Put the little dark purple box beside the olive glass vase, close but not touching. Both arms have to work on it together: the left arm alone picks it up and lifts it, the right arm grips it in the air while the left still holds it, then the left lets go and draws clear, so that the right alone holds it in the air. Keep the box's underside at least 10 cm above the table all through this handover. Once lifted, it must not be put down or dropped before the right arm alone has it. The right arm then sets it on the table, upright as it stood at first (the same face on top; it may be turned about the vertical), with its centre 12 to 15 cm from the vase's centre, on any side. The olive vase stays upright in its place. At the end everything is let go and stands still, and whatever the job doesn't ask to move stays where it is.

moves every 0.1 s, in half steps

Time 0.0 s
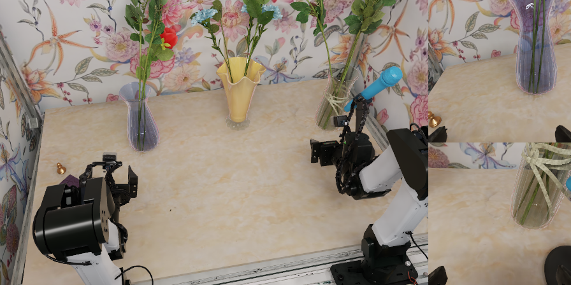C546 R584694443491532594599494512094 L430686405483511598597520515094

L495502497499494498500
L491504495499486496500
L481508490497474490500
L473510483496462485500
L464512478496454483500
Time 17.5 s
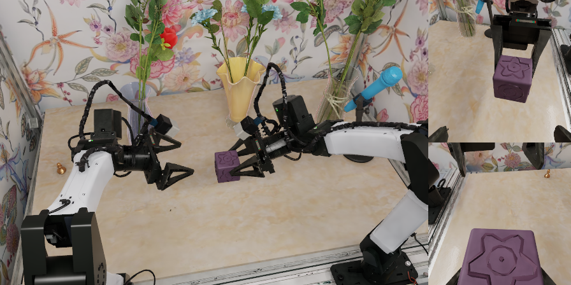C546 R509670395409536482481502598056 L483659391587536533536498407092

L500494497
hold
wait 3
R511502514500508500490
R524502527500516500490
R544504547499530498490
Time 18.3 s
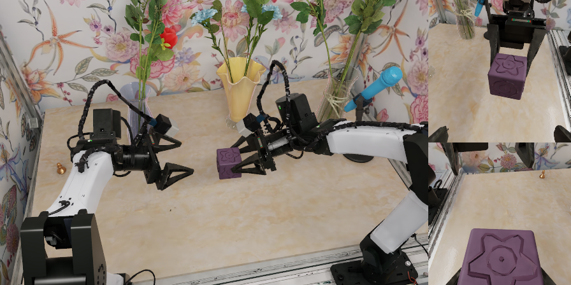C546 R511668398408535486485501599056 L483659391587536533536498407092

R557514557499538498490
R549522548496534498490
R550526552496536498490
R551524556496538498490
R546522550497534500490
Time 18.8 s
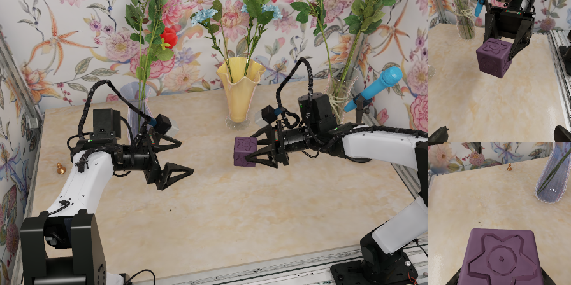C546 R522670408407536507508501600056 L483659391587536533536498407092

R548520556499538498490
R553524558500540500490
R547524552499536498490
R551526556500538500490
R554526559500540500490
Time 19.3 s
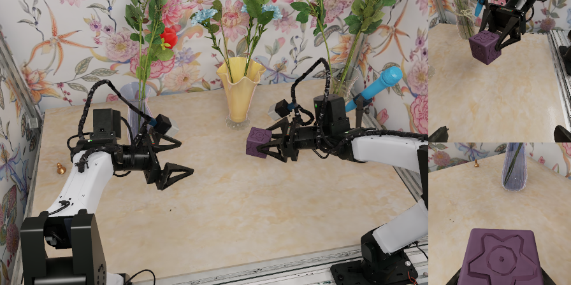C546 R531672418411537528530501595056 L483659391587536533536498407092

R547524552500536500490
R553526555500538500490
R554526559501540502490
R550526552501536502490
R554532557500540503490
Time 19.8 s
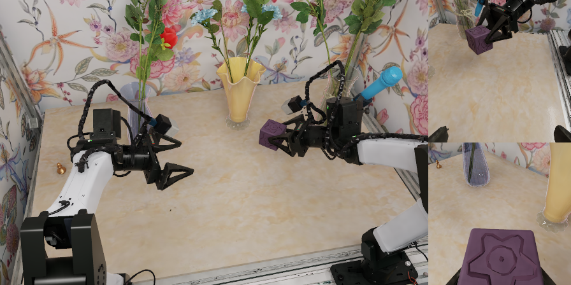C546 R541675428420537548551500586056 L483659391587536533536498407092

R555538561498542501490
R550540555498538501490
R554544557497540500490
R558544558500542500490
R553540552500538500490
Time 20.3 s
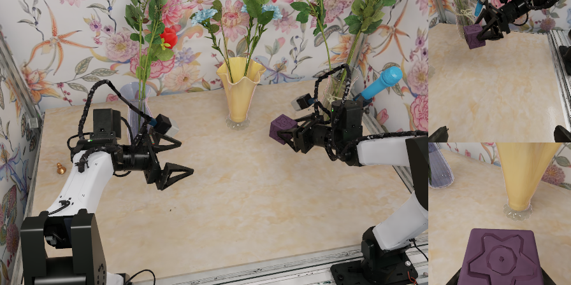C546 R550680439433537564569501572056 L483659391587536533536498407092

R556546552500540500490
R558548556501544502490
R552544548501538502490
R556550550501542502490
R559550553504544502490
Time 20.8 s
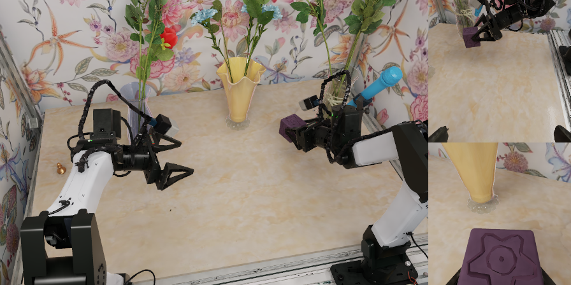C546 R559687448449539577584501555056 L483659391587536533536498407092

R552546545504540502490
R555554542503542500490
R553550539504544502490
R548550536504542502490
R540550527504534502490
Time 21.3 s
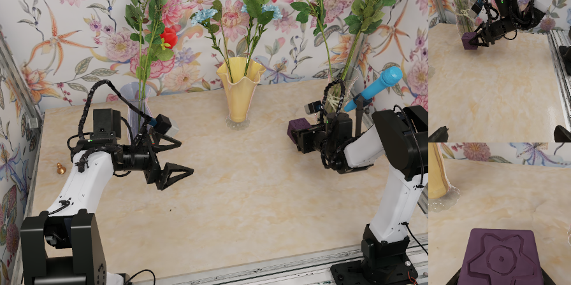C546 R567698456468541586594500535056 L483659391587536533536498407092

R528538518507526502490
R520532515510520502490
R515528509507516502490
R512524505507512502490
R510520502507510502490
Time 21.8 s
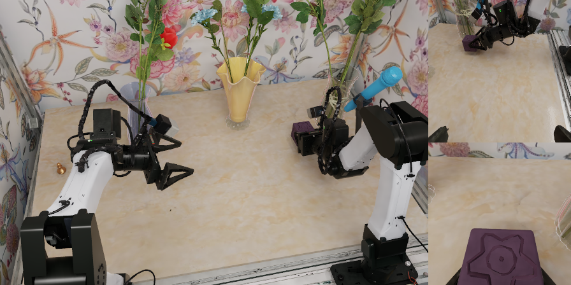C546 R571703459476540589597499526056 L483659391587536533536498407092

R508522501504510502490
R507526499504510502490
R507528499503508500490
R504524499503508500490
R502516496501506502490
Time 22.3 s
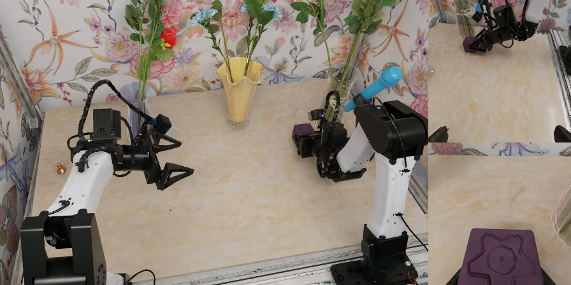C546 R572707460479539590597499523056 L483659391587536533536498407092

R502510496
R499510496
R499510496
R499510496
R498510494
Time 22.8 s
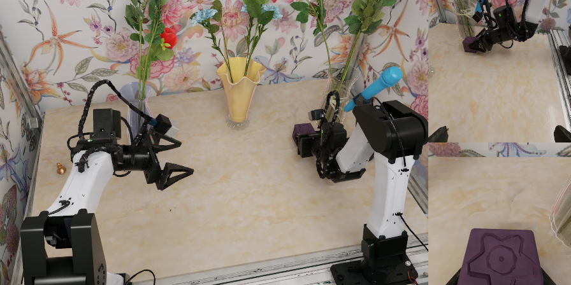C546 R572707460481537591598500521056 L483659391587536533536498407092

R498510494
R499510493
R502510493
R502508493
R502510496
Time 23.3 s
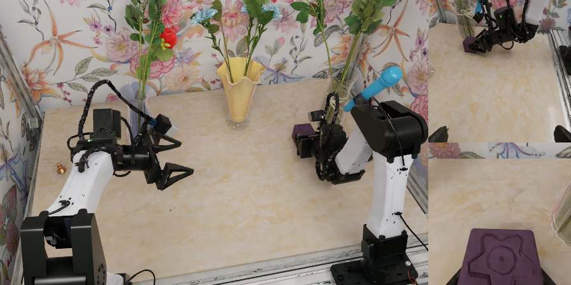C546 R572707460481536591598500520056 L483659391587536533536498407092

R500508497
R500508497
R500508497
R500508497
R500508497
R500508497
R500508497
R500508497
R500508497
R500508497
R500508497
R500508497
R500508497
R500508497
R500506497499500498539
R500506497499500498539
R502504499499500498532
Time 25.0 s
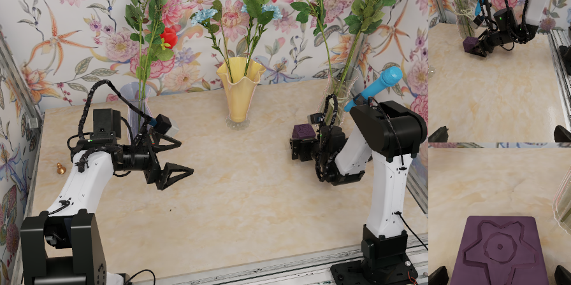C546 R572710458481540590598500520091 L483659391587536533536498407092

R498482507507500502500
R497470513513500503500
R497468513513500503500
R497468513513500503500
R500458500511500501500
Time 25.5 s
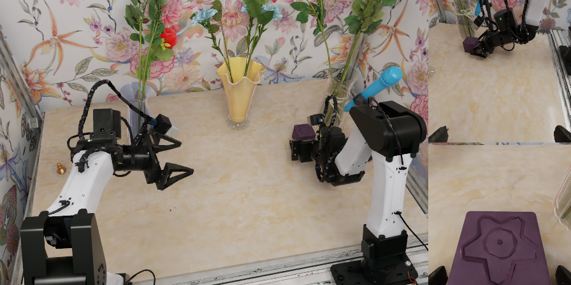C546 R573711458482541589598500520093 L483659391587536533536498407092

R503450487508500501500
R508426462507500502500
R513418443
R515420430
R514430426493500498500
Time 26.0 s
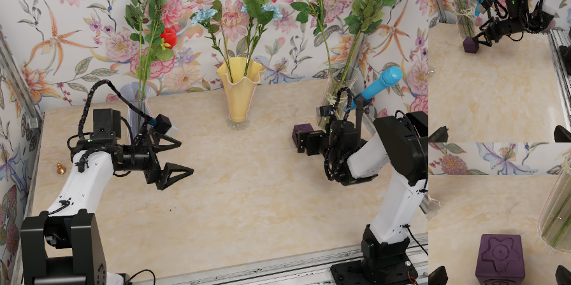C546 R574691451481531593598500520093 L483659391587536533536498407092

R511474447487500497500
R508512465483500496500
R505546481479500494500
R506546485481500495500
R504534489486500496500
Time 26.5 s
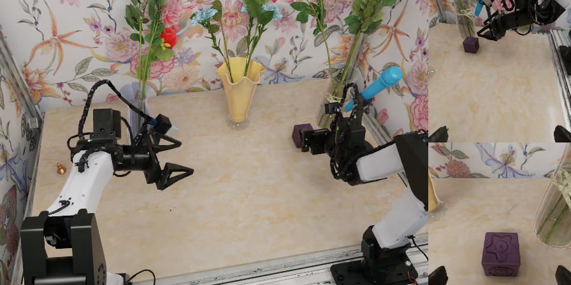C546 R575687447481533592598500521093 L483659391587536533536498407092

R502528490489500496500
R502522493493500498500
R502516496
R502506499
hold
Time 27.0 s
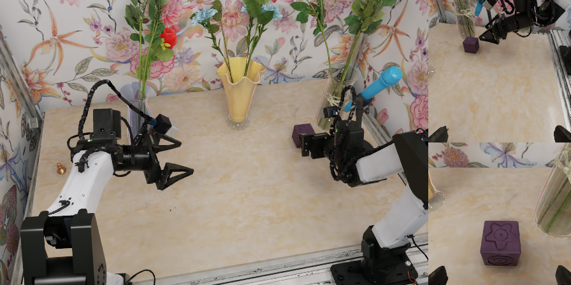C546 R575691445481538591598500521093 L483659391587536533536498407092

R500494500
R500494500
R500494500
R500494500
R500494500
R500494500
R500494503
R500494503
R500494503
R500494503
R500494503
R500494503
R500494503
R500496503
R500496500
hold
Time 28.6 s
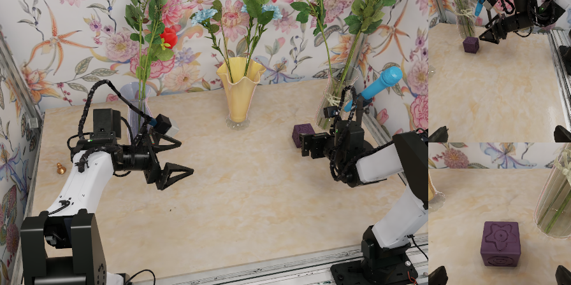C546 R575691445481537591598500521093 L483659391587536533536498407092

hold
hold
hold
hold
hold
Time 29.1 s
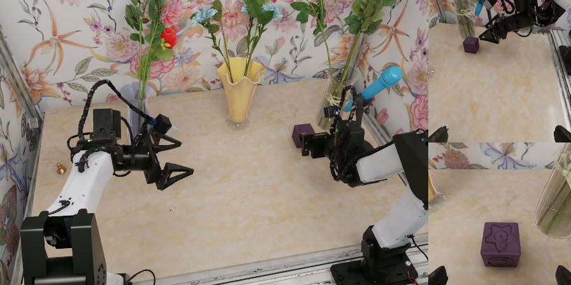C546 R575690445481537591598500521093 L483659391587536533536498407092

hold
hold
hold
hold
hold
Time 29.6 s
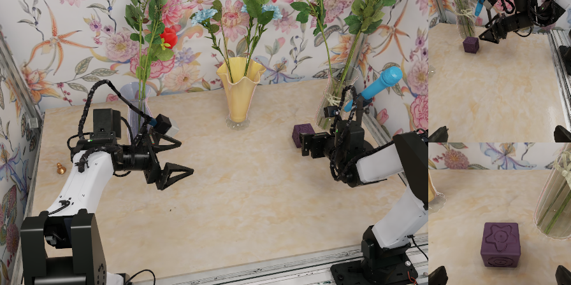C546 R575690445481537591598500521093 L483659391587536533536498407092

done
